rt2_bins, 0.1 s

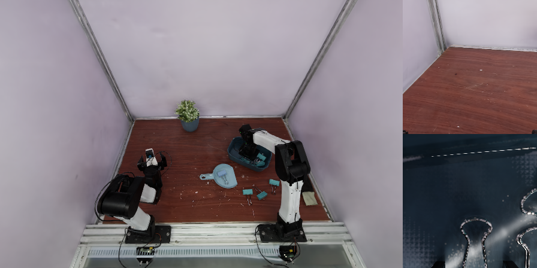R 397 -218 20, 9 -10 -99, -60 -80 3, 39. L 354 333 119, 94 32 -12, 31 -95 -9, 87. Camera -122 53 874, 64 1 -77, -1 -100 -1

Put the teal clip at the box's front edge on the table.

0 127 128 128 128 128 129 157 128 128 128 128 128 128 0
